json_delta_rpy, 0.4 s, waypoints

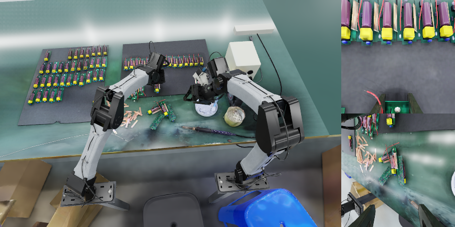R 333 -132 135, 17 63 -76, 12 -77 -62, 57. L 553 15 27, 57 -8 -82, -1 -100 9, 29. Camera -134 -18 870, 48 -3 -87, -8 -100 -1

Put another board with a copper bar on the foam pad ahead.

{"right": {"position": {"x": -12.3, "y": 43.8, "z": -18.2}, "rotation": {"roll": -10.4, "pitch": 6.3, "yaw": -12.2}, "grip": 0.63}, "left": {"position": {"x": -3.3, "y": 0.2, "z": 7.0}, "rotation": {"roll": -0.1, "pitch": 0.3, "yaw": -0.5}, "grip": 0.46}}
